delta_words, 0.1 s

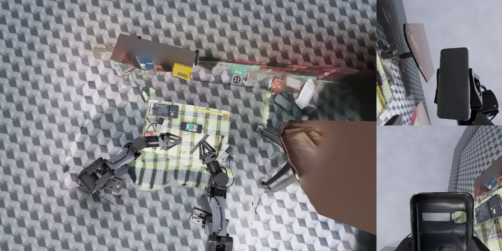R 69 1106 -24, -41 6 91, 26 97 6, 54. L -47 1136 -8, 100 -4 6, -3 -98 -19, 71. Camera 1331, 0 100 5, 100 0 0

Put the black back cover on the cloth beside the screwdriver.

R right 4 down 33 near 2 tipnear 9 ccw 4 tipright 12 close 3 L left 2 up 5 away 2 tipaway 12 cw 8 tipleft 5 open 1
